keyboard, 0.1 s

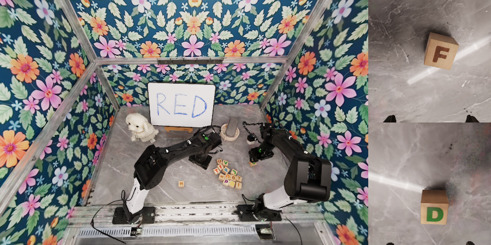R 404 795 360, 0 100 -1, 96 0 29, 55. L 79 787 327, 0 100 0, 85 0 -52, 58. Camera 875, 0 79 62, 100 0 0

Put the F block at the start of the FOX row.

L> d5 w4 e1
